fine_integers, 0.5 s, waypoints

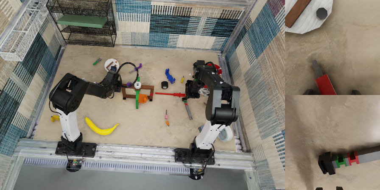R 328 -278 63, 2 14 -99, -100 2 -2, 14. L 417 159 14, 70 -4 -71, -6 -100 -1, 41. Camera -184 -28 946, 49 1 -87, 6 -100 2
32825,-27818,6285,-21167,21563,1306,1376,41675,15914,1378,28893,-930,11832,4140

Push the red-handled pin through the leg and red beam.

32827,-27826,6286,-21177,21557,1305,0,41994,16205,1417,28847,-898,11988,3724
